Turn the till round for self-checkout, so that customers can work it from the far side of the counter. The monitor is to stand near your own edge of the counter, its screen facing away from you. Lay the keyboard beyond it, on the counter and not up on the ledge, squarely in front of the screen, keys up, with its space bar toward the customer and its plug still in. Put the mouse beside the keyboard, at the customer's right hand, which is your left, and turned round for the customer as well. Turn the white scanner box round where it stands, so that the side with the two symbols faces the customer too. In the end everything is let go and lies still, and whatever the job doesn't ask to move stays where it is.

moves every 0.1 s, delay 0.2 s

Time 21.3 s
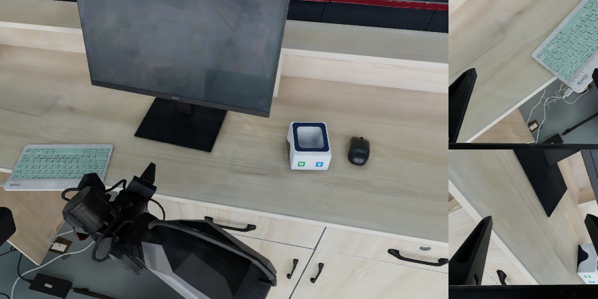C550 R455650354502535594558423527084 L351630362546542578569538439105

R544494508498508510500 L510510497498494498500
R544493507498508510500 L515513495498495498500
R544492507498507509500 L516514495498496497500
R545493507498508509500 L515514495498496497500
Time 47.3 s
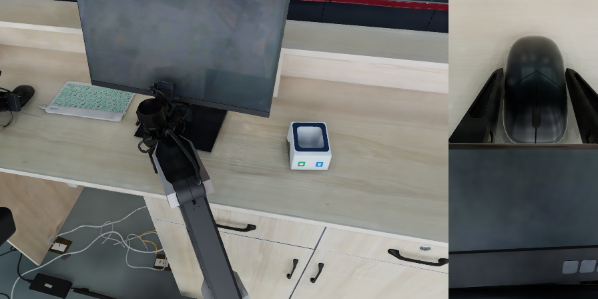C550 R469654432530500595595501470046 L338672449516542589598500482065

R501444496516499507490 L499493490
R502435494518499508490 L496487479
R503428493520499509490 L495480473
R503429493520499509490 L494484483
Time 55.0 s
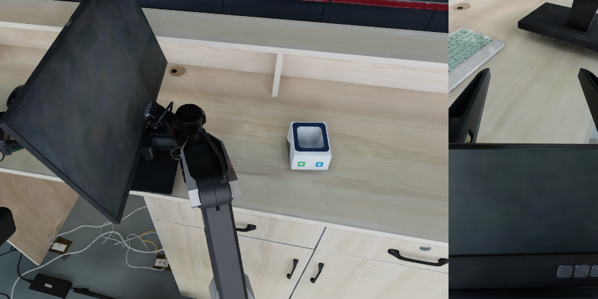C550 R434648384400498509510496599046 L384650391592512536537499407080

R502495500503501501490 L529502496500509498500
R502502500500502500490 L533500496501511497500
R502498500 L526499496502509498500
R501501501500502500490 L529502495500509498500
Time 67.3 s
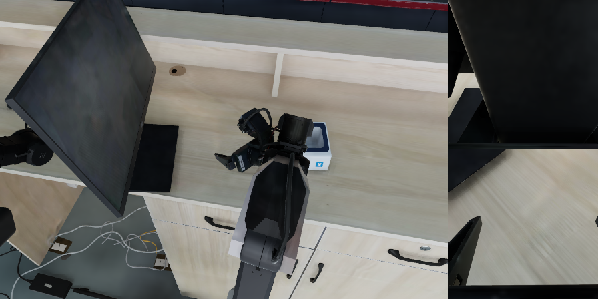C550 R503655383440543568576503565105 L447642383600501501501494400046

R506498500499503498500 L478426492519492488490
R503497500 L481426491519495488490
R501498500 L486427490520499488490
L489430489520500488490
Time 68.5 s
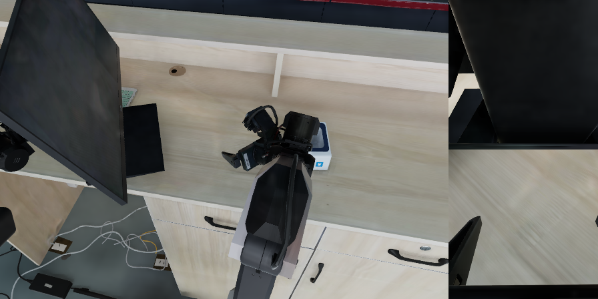C550 R509655383448548570581502559105 L436631384597494524524503403046

R515498500497506497500 L463451500512481489490
R515497500497506497500 L464447497514482489490
R515497500497507498500 L465443495515483488490
R515498500497507498500 L464442496516483488490
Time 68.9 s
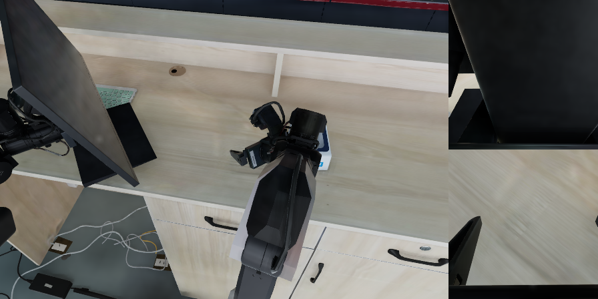C550 R515654383456554572586502552105 L425634389587495549549499413046

R515498500497506497500 L464442497516482488490
R515498500497506497500 L463444498515482489490
R515498501497506498500 L463446498515482489490
R515499500496506499500 L464448497515482489490
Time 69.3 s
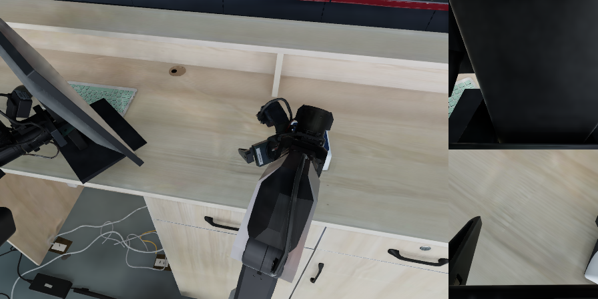C550 R520654383464558573590501544105 L414633391572492569569499427046

R516500501496506498500 L465448497515482489490
R516501501495507498500 L465448497514482490490
R515501501495507499500 L466447497515483490490
R515501501496506499500 L466452498514483490490
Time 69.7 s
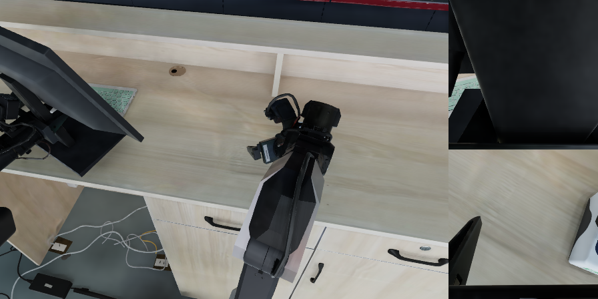C550 R526653383472563573593500536105 L403633395552491585585498447046

R516502501496506499500 L467459499514483490490
R516502501495506499500 L470464499512485491490
R516501501495506499500 L475469499511487492490
R515501501495506499500 L481472499511491493490
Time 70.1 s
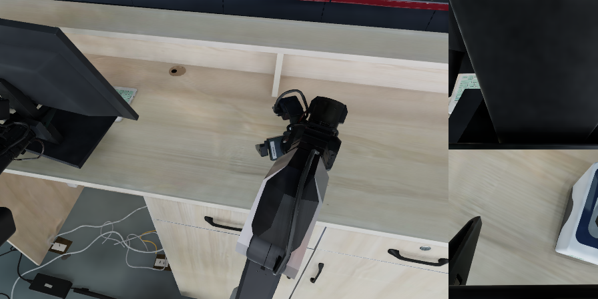C550 R532653383479567571596500528105 L392633397531490595595497469046

R516502500495507499500 L486474499511493493490
R515502501495507499500 L491473498511496493490
R515502501495506499500 L495473497511499493490
R515502501496506499500 L497471496511500493490
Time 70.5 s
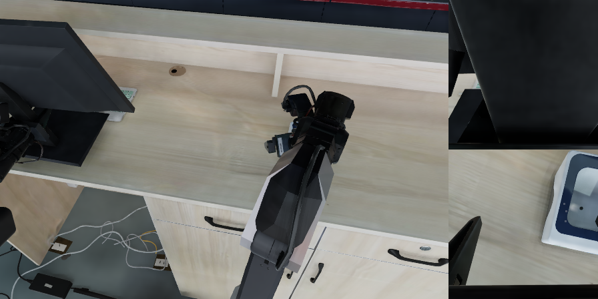C550 R538652383487572568598500520105 L387638399519492598598497481046

R516503501495506500500 L497470496511500493490
R515503501495506500500 L498480498507500496490
R514502501496506500500 L499490499504500498490
R510503501497504500500 L499490500503500498490
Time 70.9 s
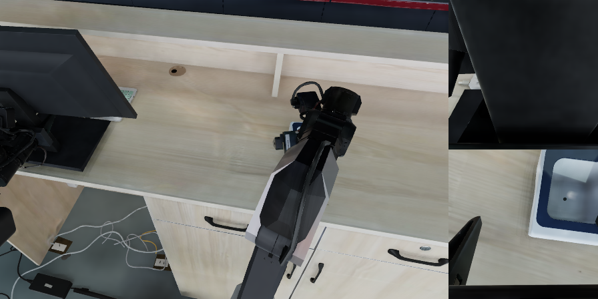C550 R543652383493576565599499512105 L386644400518496598598497482046

R510502501497504500500 L499495500501500499490
R510502500496504500500 L499503501499500500490
R510502501497503500500 L499511501497499502490
R507503501498502500500 L499512502497499502490
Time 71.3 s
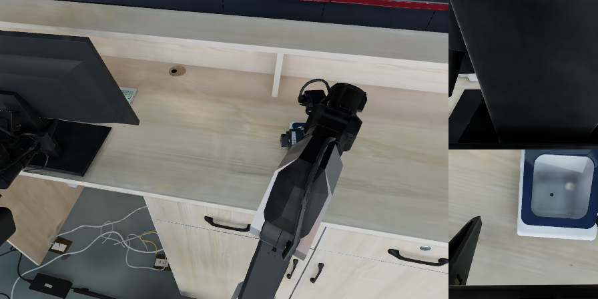C550 R547652383497578562600499506105 L387648399518500598598499482046

R506503501498503500500 L499517502495500502490
R505502500498503500500 L499522502493500503490
R505501501 L499526501493499504490
R504502500498501500500 L498528502493499504490
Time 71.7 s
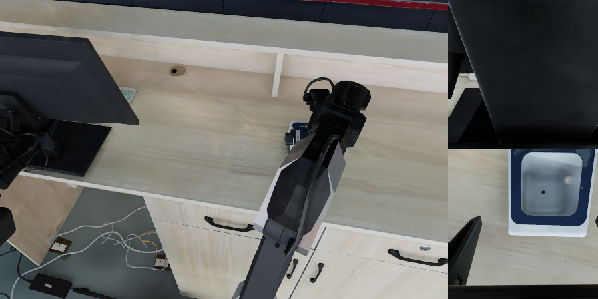C550 R550652383499580560600499502105 L386648399518501598598499482046

R504502500498502500500 L499530502492500504490
R504502501 L498533502491500504490
R503502501 L498536501490499505490
R503503500498501500500 L498538501489499506490
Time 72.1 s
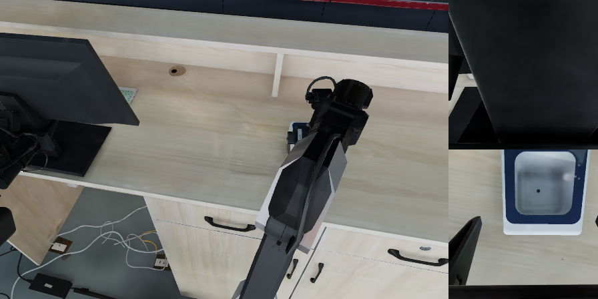C550 R551652383501581559600499500105 L386648399518501598598499482046

R503502500 L498539501489500506490
R502502501 L498539501490500506490
R501502501 L498539501490499505490
R501502500 L498539501490499505490
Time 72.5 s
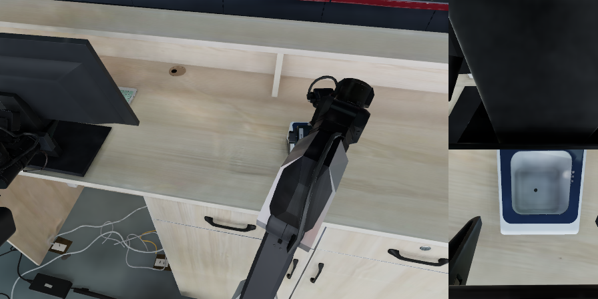C550 R552652383501582558600499499105 L386648399518502598598499482046

R501502500 L498539501490499506490
L498539501490500506490
L498539501490500505490
L498534501491499505490
L498534501491499505490
L499530501492500504490
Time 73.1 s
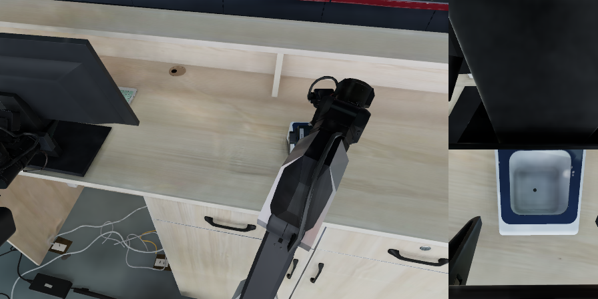C550 R553653383501582557600499499105 L386648399518502598598499482046

L499530501492500504490
R501510507500501500500 L496522500494499503508
R502519513 L494513500497498502500
R500521513 L495514500496499502533
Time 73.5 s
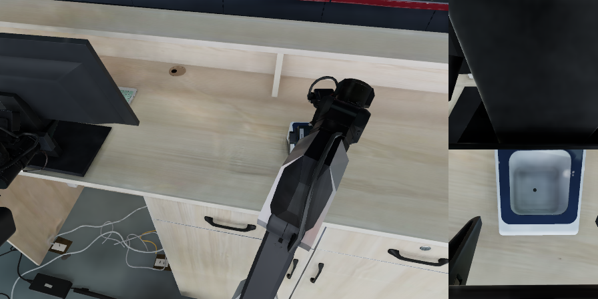C550 R553653384502581558600499498105 L386648399518502598598499482046

R498519510 L496516500495499503533
R497513509500500501500 L496517500495499503521
R497510508 L497516500496499502505
R497510507 L495514485496500502500
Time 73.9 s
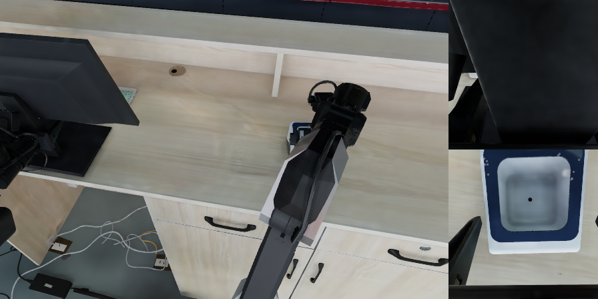C550 R554659387503582558600499497105 L386648399518502598598499482075

R497509506 L493513470497500502500
R498508506 L492507461
R498505504 L498504472
R497505505 L497506472
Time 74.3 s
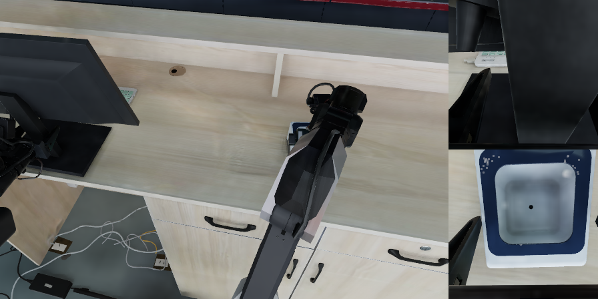C550 R554662389503581558600499497105 L383650393517504598599500483078

R497505505 L495507467499500501500
R497507506 L495506460
R497506504 L498505473
R497504502500500500495 L500507488
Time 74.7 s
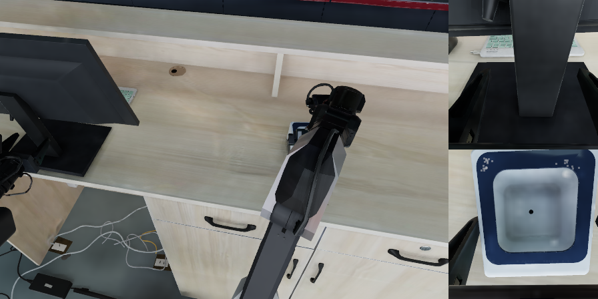C550 R555663391503581558600499497105 L382649382517502599599500483078

R497502501500500500495 L500508497
R498500501500499500495 L500509498
R499499501500500500495 L500509499
R499500501500500500495 L500509499
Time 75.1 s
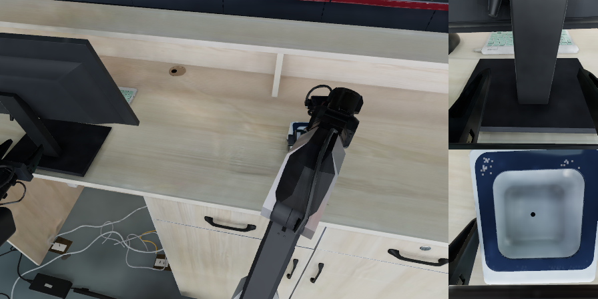C550 R554665391502582558600500496101 L381648377518501598598500482078

R499501500500500500495 L500507499
R499500500500500500495 L500504499
R500499500500500500495
R500499500500500500495
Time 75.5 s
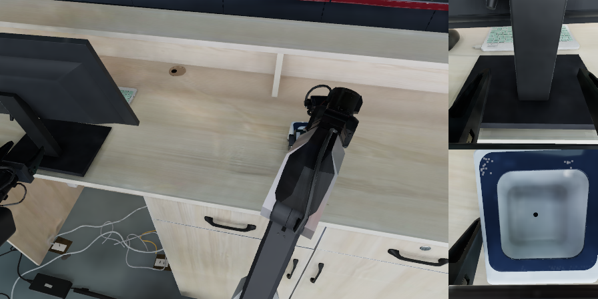C550 R554665392502582558600500497095 L382649377518503598598501482078

R500500500500500500495
R500500500500500500508
R497500493497507500500
R494500486494515501500
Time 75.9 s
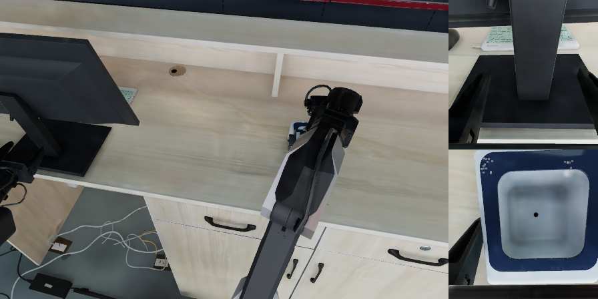C550 R554665392502582558600500497095 L382650377518503598598501482078

R490499482493517501500
R487499480492517502500
R486499479492517502500
R487499480493516503500
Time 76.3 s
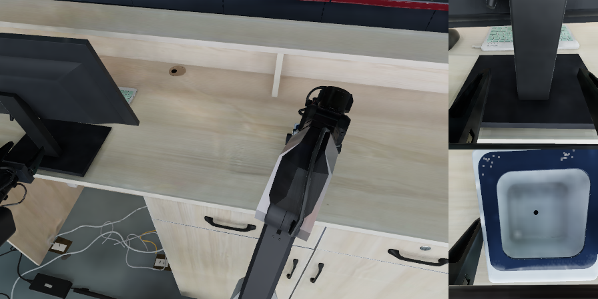C550 R553665387513585550597500475095 L381650377518503598598501482078

R487499480493516503500
R487499479493517504500
R487499479493516504500
R487499479493516505500
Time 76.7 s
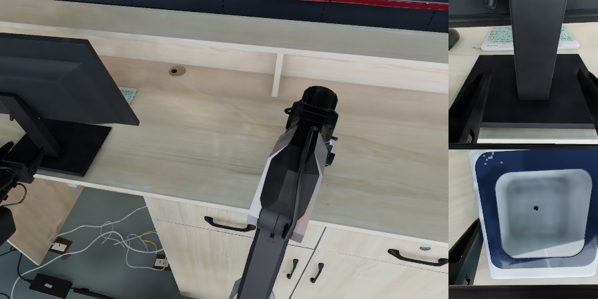C550 R550665380521590538587500451095 L382650377518503598598501482078

R487499479494517505500
R487499479494517505500
R487498479494517505500
R488499479494517506500
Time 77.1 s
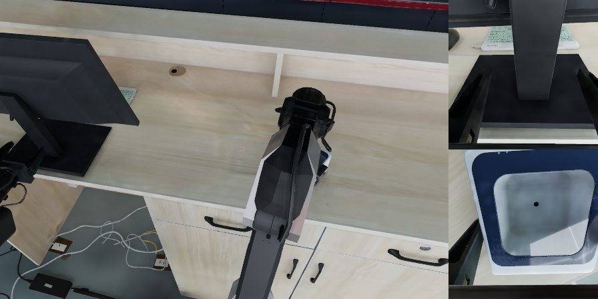C550 R546666372523594524572501430095 L382650377518503598598501482078

R489500481495517507500
R489500482495517507500
R490500485496517507500
R491500487496517508500
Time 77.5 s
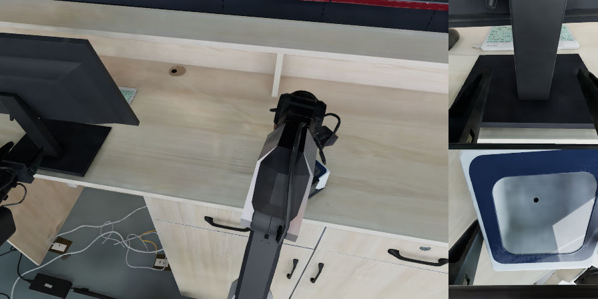C550 R542666364520597512551500414095 L382650377518503598598501482078

R492500490497517508500
R494500491497517508500
R496500492497518508500
R498501493497518509500
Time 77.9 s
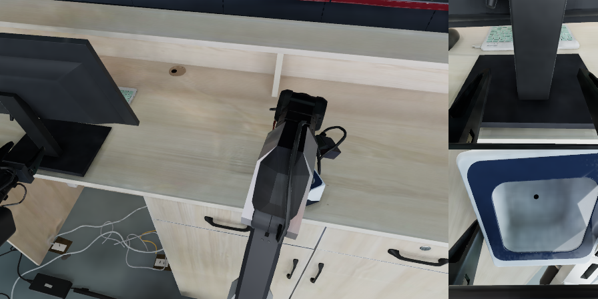C550 R538665359512599504529500404095 L382650377518503598598501482078

R499501496499518508500
R500501498499519508500
R501501501499519508500
R502501503500519508500
